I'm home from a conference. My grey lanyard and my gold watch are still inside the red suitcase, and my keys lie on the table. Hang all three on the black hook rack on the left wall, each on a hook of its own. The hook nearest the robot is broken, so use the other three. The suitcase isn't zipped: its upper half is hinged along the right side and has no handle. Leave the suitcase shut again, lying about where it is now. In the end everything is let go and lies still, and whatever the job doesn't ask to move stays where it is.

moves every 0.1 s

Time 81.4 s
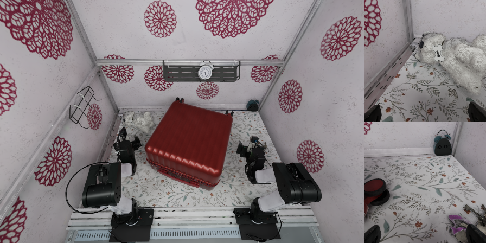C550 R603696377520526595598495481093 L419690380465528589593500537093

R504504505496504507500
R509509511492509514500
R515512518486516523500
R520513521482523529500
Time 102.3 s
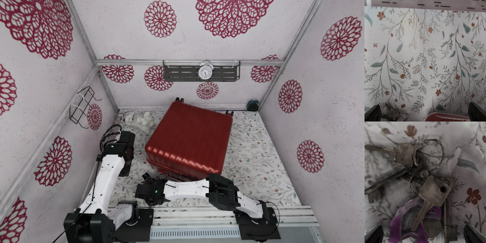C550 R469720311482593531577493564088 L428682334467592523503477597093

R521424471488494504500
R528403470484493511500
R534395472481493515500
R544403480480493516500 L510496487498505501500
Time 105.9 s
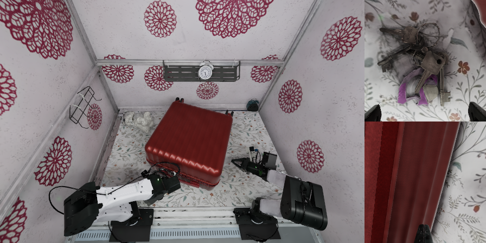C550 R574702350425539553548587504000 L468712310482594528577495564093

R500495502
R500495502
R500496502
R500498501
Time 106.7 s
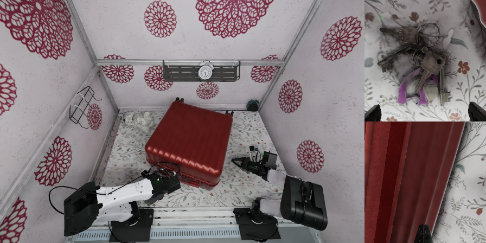C550 R574701350424538553548587506000 L468712310482594528577495564093

L501511499
L501515499
L501516499501499500500
L503511500
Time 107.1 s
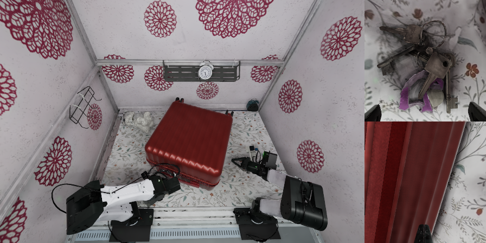C550 R574701350424538553548587506000 L467715310480594527576498564093

L504509501
L504509502
L502511502
L501511502
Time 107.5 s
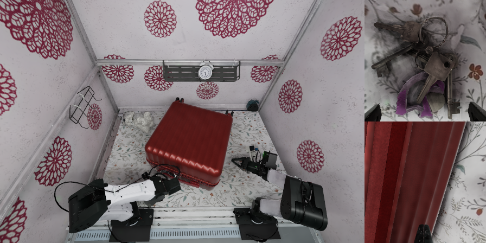C550 R574701350424538553548587506000 L468718310480594528576497565093

L502509502
L503506502
L502504501
L501503501
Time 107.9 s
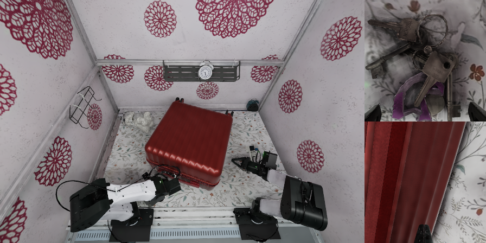C550 R574701350424538553548587506000 L468719310481594528576496565093

L500503500
hold
hold
hold
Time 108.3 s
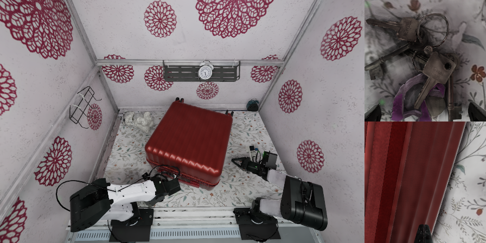C550 R574701350424538553548587506000 L468720310481594528576495565093

hold
hold
hold
L500501500
L500502500
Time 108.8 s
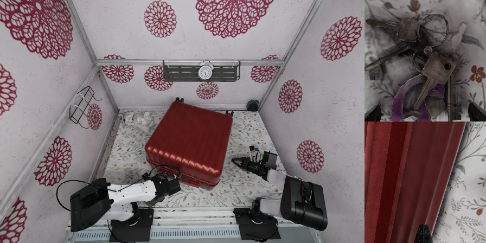C550 R574701350424538553548587506000 L468720310481594529576495565093

L500502500499500500474
L500501500500500500474
L501501500500500499486
L502501500500501499493
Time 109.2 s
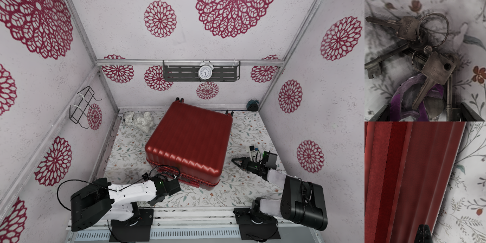C550 R574701350424538553548587506000 L468720310480594529576496565074

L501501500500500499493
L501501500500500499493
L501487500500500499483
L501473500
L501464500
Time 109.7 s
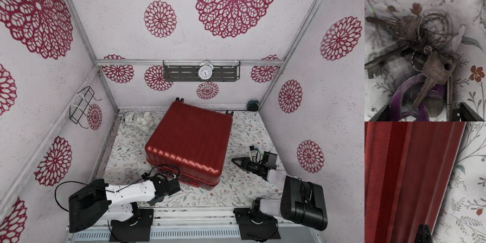C550 R574701350424538553548587506000 L468717310482594529576494565074

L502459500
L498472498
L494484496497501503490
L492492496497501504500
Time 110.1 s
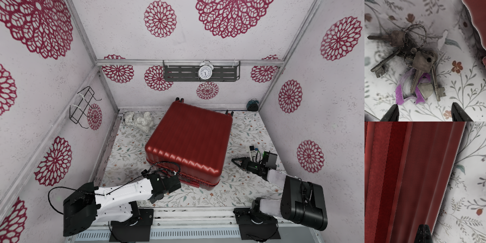C550 R574701350424538553548587506000 L469710311483594530576493565057

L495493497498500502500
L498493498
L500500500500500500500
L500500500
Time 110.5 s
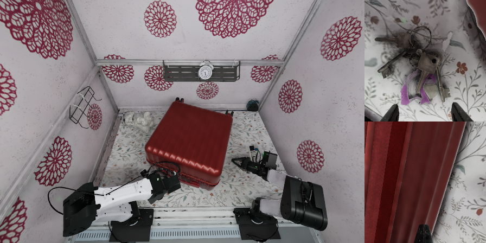C550 R574701350424538553548587506000 L468710310481594529576495565057

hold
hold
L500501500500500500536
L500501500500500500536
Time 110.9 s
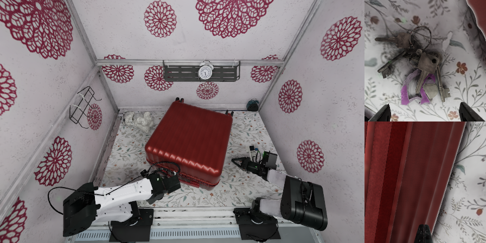C550 R574701350424538553548587506000 L468710310481594529576495565083

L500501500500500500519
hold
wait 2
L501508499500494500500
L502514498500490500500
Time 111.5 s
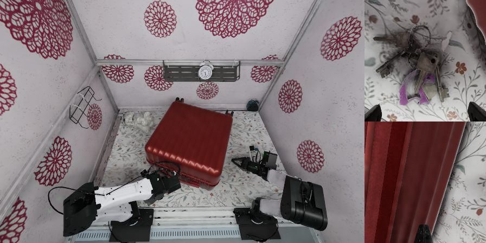C550 R574701350424538553548587506000 L468711310481594529575495566092

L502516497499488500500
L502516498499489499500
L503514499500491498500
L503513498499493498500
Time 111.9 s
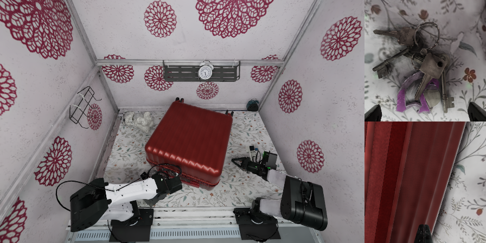C550 R574701350424538553548587506000 L468715310477594527569495572092

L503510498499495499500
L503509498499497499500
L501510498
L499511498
